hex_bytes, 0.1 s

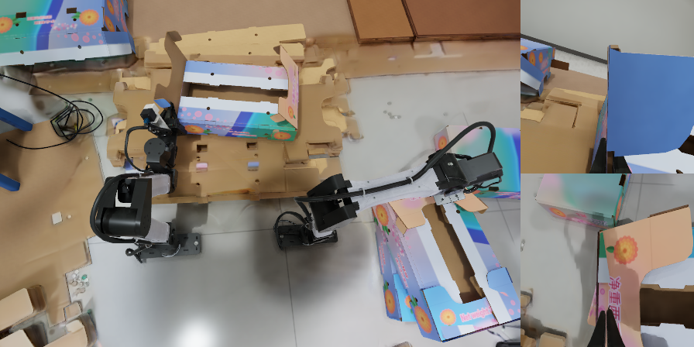R 523 753 263, 51 83 22, 24 10 -96, 0. L -260 792 529, 2 -13 99, 95 -30 -6, 3. Camera 1017, 3 93 36, 100 -3 0

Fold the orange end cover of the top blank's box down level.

7E67E58157EE7EC7E9FFF800800800800800800FFF
